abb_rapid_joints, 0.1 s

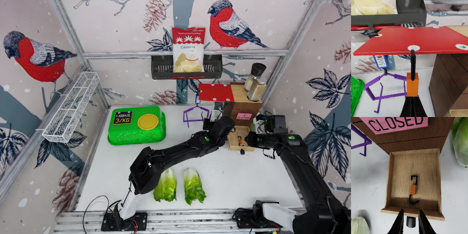R joints -3 66 63 -51 -10 8, 303 -292 207, 57 15 -81, -7 -97 -22, 21. L joints -60 119 105 -3 -53 -13, 405 -119 289, 98 -9 -18, -9 -100 -2, 3. Camera -130 67 884, 66 0 -75, -2 -100 -1
T_ROB_R: MoveAbsJ [-3.2,66.1,63.0,-51.2,-10.3,8.4], vmax, fine, tool0;
T_ROB_R: g_MoveTo 20.9;
T_ROB_L: MoveAbsJ [-59.6,119.4,104.6,-2.6,-53.0,-13.4], vmax, fine, tool0;
T_ROB_L: g_MoveTo 2.7;

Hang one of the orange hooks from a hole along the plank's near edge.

T_ROB_R: MoveAbsJ [-2.9,66.2,63.0,-51.2,-10.6,8.7], vmax, fine, tool0;
T_ROB_R: g_MoveTo 20.4;
T_ROB_L: MoveAbsJ [-59.2,121.2,106.3,-0.8,-53.2,-13.0], vmax, fine, tool0;
T_ROB_L: g_MoveTo 0.0;
